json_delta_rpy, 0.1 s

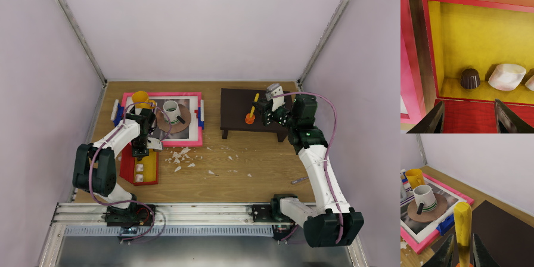R 330 -193 323, 75 59 -30, 62 -78 0, 10. L 247 285 71, -1 24 -97, -98 -21 -4, 36. Camera -173 16 950, 51 0 -86, 0 -100 0

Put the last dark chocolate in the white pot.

{"right": {"grip": 0.00}, "left": {"position": {"x": -0.7, "y": 2.3, "z": -7.1}, "rotation": {"roll": 0.0, "pitch": 0.4, "yaw": -0.5}, "grip": 0.41}}
